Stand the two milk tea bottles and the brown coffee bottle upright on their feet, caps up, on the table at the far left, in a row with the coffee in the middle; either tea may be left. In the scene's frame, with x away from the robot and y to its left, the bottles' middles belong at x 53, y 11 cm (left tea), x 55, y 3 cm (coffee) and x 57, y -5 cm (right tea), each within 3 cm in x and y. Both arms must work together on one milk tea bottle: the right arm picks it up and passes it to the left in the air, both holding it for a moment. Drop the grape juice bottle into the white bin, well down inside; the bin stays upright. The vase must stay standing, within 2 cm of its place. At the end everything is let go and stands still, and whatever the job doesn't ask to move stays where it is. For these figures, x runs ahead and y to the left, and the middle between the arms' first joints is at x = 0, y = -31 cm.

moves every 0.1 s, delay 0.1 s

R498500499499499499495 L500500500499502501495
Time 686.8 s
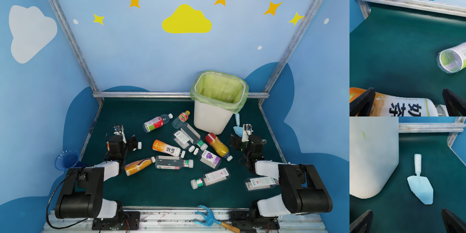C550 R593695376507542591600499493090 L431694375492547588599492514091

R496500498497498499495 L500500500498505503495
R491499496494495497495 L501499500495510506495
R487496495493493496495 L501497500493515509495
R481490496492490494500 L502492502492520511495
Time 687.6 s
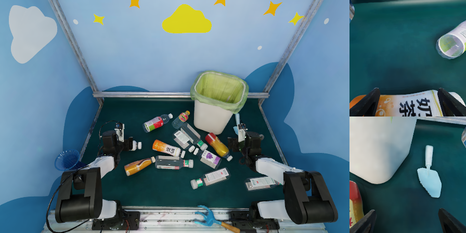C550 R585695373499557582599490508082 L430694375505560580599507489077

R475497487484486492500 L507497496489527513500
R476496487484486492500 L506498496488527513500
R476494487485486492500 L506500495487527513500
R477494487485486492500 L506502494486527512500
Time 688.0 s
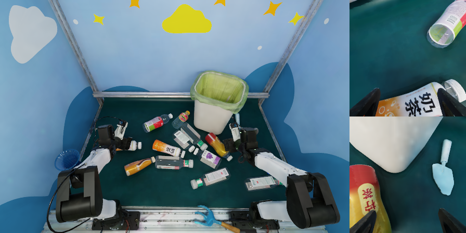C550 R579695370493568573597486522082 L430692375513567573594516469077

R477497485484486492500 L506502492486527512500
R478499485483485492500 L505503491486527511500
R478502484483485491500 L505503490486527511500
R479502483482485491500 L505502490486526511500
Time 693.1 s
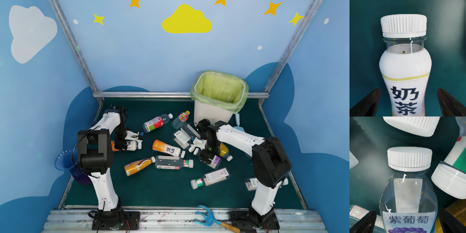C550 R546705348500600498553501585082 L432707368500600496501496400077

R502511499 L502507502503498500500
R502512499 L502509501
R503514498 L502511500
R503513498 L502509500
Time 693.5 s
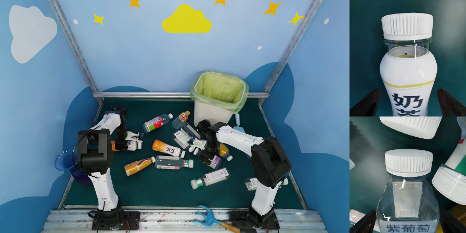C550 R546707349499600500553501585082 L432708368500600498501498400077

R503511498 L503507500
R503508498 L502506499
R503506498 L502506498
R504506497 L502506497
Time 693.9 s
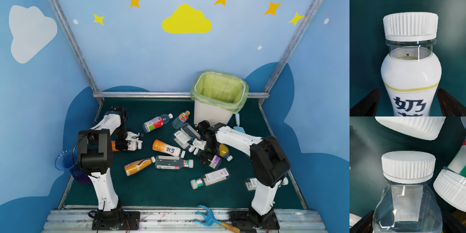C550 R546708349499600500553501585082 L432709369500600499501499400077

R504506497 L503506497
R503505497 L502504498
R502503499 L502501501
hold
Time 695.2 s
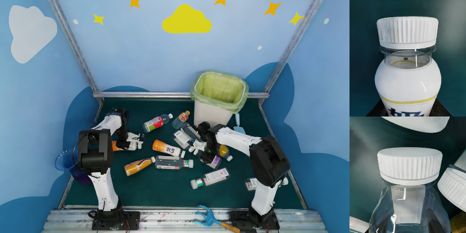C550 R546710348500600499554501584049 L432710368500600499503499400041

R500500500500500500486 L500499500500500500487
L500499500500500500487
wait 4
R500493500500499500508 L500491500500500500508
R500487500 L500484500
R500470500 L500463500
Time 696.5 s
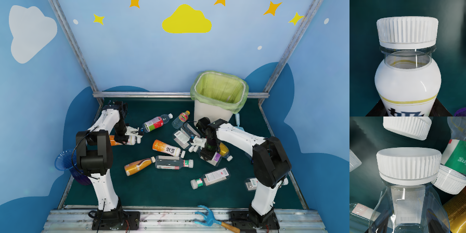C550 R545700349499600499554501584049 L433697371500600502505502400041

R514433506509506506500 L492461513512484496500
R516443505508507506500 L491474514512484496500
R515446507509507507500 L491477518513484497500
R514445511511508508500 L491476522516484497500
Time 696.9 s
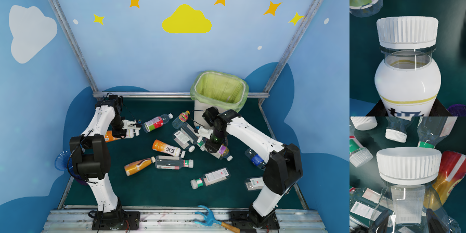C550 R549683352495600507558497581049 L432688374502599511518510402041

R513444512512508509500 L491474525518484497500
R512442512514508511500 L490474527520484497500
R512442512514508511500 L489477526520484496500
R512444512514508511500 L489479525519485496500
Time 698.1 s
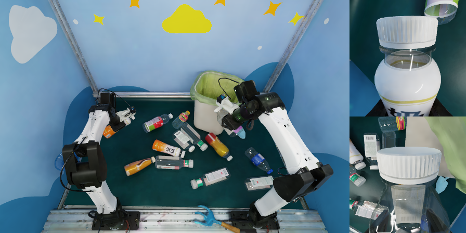C550 R561647365481589540578489561049 L426680387501590544557536426041

R509442517518508512500 L486470528524487494500
R508445520518508512500 L485469529525486494500
R508448523518508512500 L484467529526486493500
R506453524517508511500 L485467528525487494500
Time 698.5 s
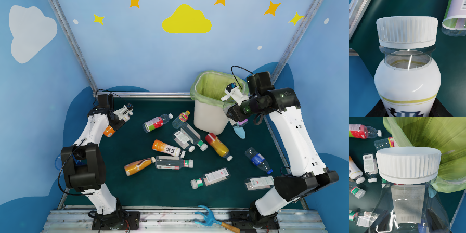C550 R564635369478582553585489552049 L424679392500583555569540439041

R505453531518509512500 L484464529526487493500
R503452537520509513500 L484463529527487493500
R503454536520508512500 L485463527526488494500
R500457541521508512500 L485462526527489494500
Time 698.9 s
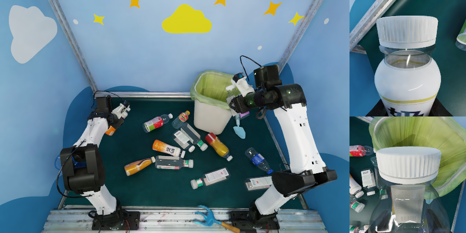C550 R566627376477574563590491543049 L422678396499576565578541453041

R497459546522508512500 L484460526528489493500
R496460547522508511500 L484460525527489494500
R495462551522508511500 L483459524528489493500
R494463553523509510500 L484458524528490493500
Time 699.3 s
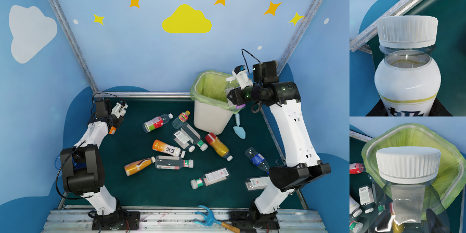C550 R565625388476566571593495535049 L419677400497566575586540469041

R493462553524509510500 L483458522528490493500
R493465554524509510500 L483456522530490493500
R491469554524508509500 L483456521531490492500
R492471549522507509500 L484457519529491493500
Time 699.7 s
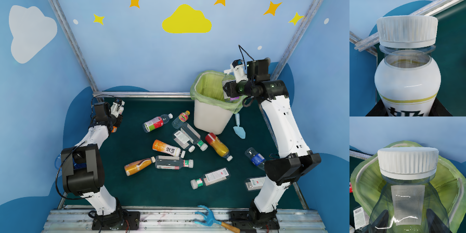C550 R564625401478558579596498528049 L417676402495556582591536481041

R493481545521507508500 L482457519531491492500
R494490543519506507500 L481458520533491491500
R495487533517505506500 L483463517529493493500
R496489529517504505500 L483469517529492492500
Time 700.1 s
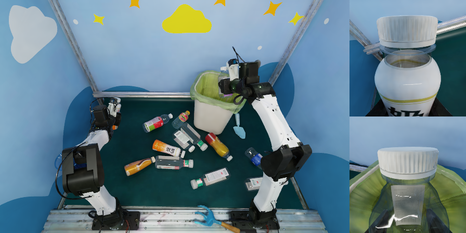C550 R561631412480552583597500523049 L414673405493542591596528494041

R497492525516503504500 L483472517531491490500
R497491520515502504500 L481482518533489489500
R498484517515502504500 L478490518535488488500
R498471514516501504500 L479491515532488491500
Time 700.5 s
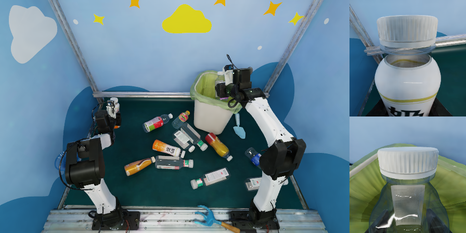C550 R561642417482551584598501521049 L412679409490527596599514506041

R498467511516501503500 L482485512529489495500
R499465509515501503500 L485475509527490498500
R499467508513501503500 L487470508525491500500
R500466507513501502500 L489473506522492500500
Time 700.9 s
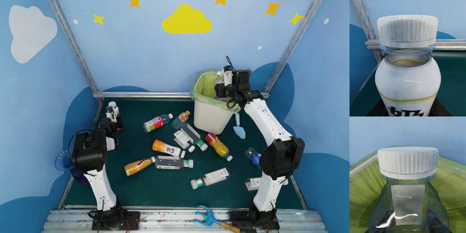C550 R560642419481548586598501521049 L409687411485517597599506514041

R499466506512501502500 L492475504519494501500
R499468505512501502500 L493476504517495501500
R500471504510501502500 L493476503516495502500
R500475502508500502500 L493479503514495502500
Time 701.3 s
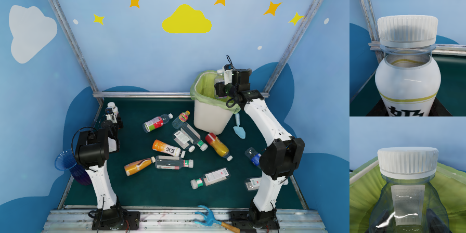C550 R560639420482543588598500520049 L408688412481510598598502518041

R501480500506500502500 L494482504513495502500
R501483498504500501500 L494485504512496502500
R501486498503500501500 L494484503511496502500
R501488497 L494484503510497502500
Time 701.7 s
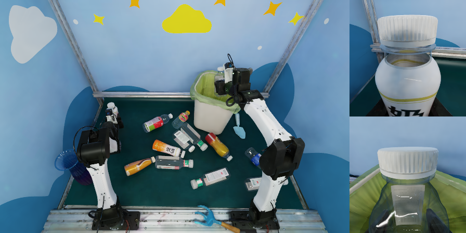C550 R560636421481539590598501520049 L408688412480506598598502520041

R501493498 L494484503508497502500
L494484503508497502500
R501503500 L494485503508497502500
R501505500 L494485503508497502500
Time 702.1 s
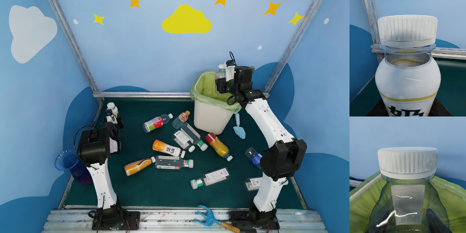C550 R560632420481537591598501520049 L407688412480505598598502520041

R500505500 L495484503507497502500
R500506500 L496485502506498501500
R500505500 L498485501506498501500
R500505500 L499487501505499501500
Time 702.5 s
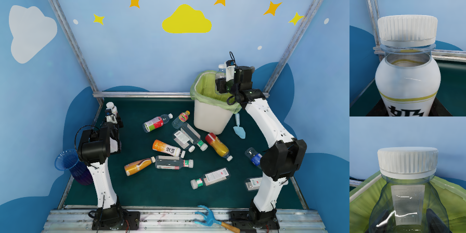C550 R560632420481537591598501520049 L406687413478502597597502522041

R499505500 L500492500503500501500
R499505500 L501496500
R500505500 L501498500
R500505500
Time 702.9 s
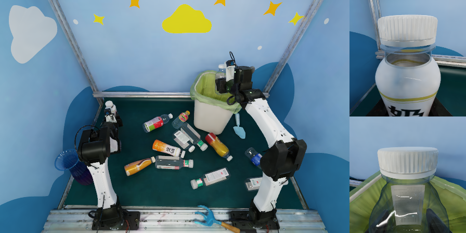C550 R560632420481537591598501520049 L406684413477499597597501523041

R500505500
R499505500
R500505500
R500505500
R500505500
R500504500
R500505500
R500504500
R500504500
R500504500
R500503501
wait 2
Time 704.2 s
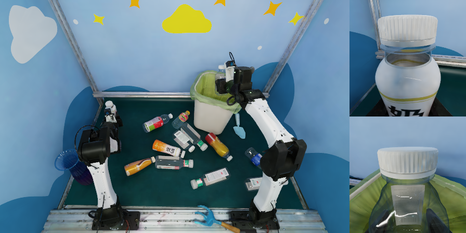C550 R560634420481538590598501520049 L406684413477499597597501523041

hold
hold
hold
hold
R500500501500500500540 L501503500501500500500
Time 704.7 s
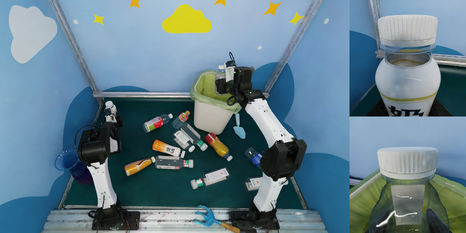C550 R560634420481538590598501520049 L406685413477499597597501523041

R500500501500500500540 L501507500502500500500
R500500501500500500523 L501510500
L501513500503500500500
L501515500
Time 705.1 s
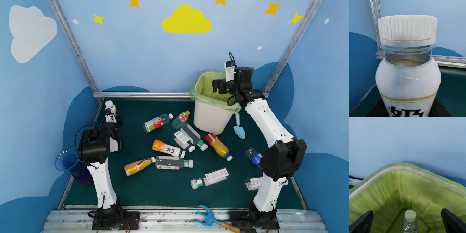C550 R560634420481538590598501520089 L406684413477498597597501523041

L501514501
R500498496 L501509501
R501497492 L501507501
R504494481 L501507501501500500531
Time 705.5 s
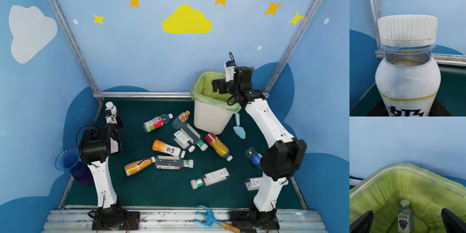C550 R560634420481538590598501520089 L406686413477497597597501523041

R507490471 L501508501501500500531
R509483459 L501508500500500500517
R510473452 L501507500
R508475460503500500500 L501504500
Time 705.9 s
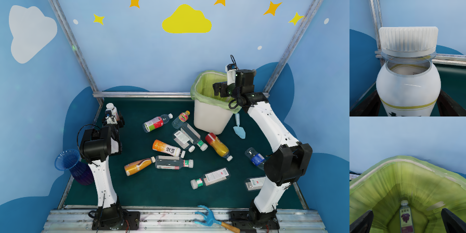C550 R562632412481540590598501520089 L406687413477496597597501523071

R508479460 L501500495498500499500
R508487460 L502498489495500499500
R508497465 L502497488495500499500
R507495461 L505491477489500498500
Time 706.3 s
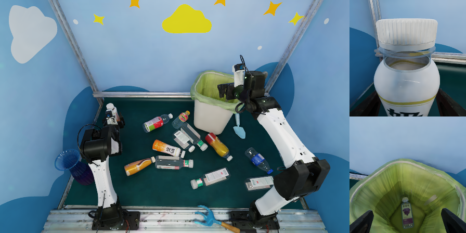C550 R564626400481538591598501520089 L406689411477499597597501523071

R507492457499499499500 L508482468486500497500
R506496462 L508483469486501497500
R500498459497496498495 L512490470483504499500
R494504457495494496495 L516506469478507501500
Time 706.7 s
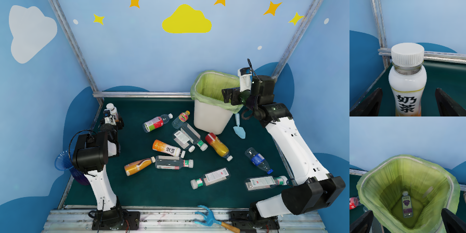C550 R566622391481537591598501520089 L408680404477504597597502523071

R492511463494494496495 L516519471476507501500
R484519467492491494495 L520519470476510504500
R479526471490489492495 L523520469475512506500
R471536476488486490500 L528524465472515508500
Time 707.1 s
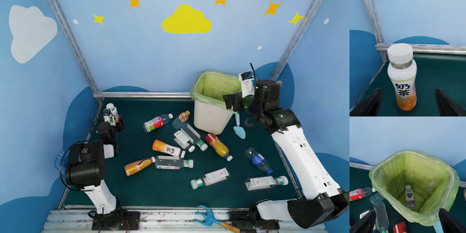C550 R562623381476542588596499527081 L413678397484521596599508515071

R469541479487485489500 L530523464472517509500
R469541482488485489500 L531524463471518510500
R469543485487485489500 L530527461470518510500
R468548486487484488500 L530525461470518510500
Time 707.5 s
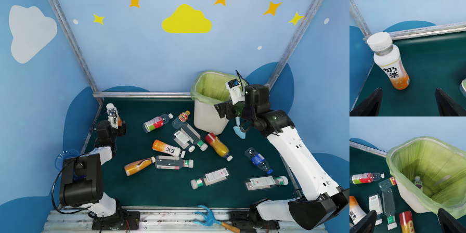C550 R553630376469551580592495539080 L420679390494537593598517500071

R468549485486484488500 L530520462472518509500
R469546483487484488500 L529515462473518509500
R470545481487484489500 L529515460473518509500
R471543480488484489500 L528515458473518509500
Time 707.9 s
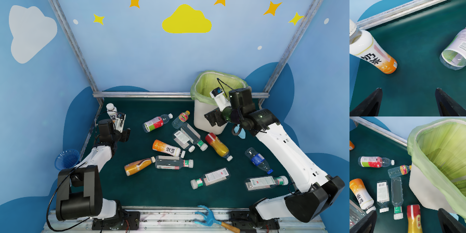C550 R541643372462565566583491555080 L429683382504559580594525477071

R471542479488484489500 L528515456473518509500
R471542478488484489500 L527514455473518509500
R471542478488484489500 L526512454473518510500
R472539477488483489500 L524511453473517510500
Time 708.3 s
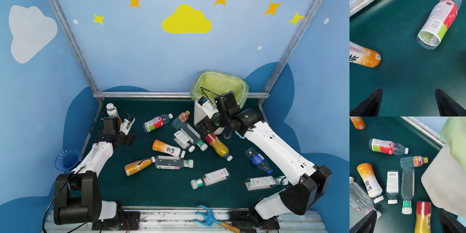C550 R531654367459575553573491568080 L439685374511575565585526455071

R473537476489483489500 L522511452473516511500
R474533475489483490500 L520512451472516511500
R474531474490483490500 L518514450471515512500
R474531474490483490500 L516516449470515512500
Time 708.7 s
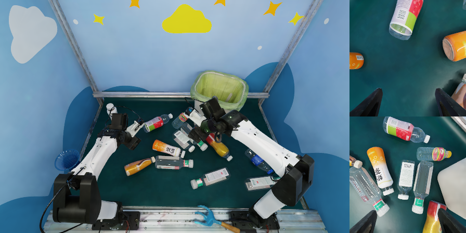C550 R523664362460582540562492578080 L447684367513586550575524438071

R475532473489483490500 L515516448470515512500
R485524479492488492500 L507513456476510510500
R488521479492489493500 L505510458478509510500
R490518480493490493500 L503509459479508509500
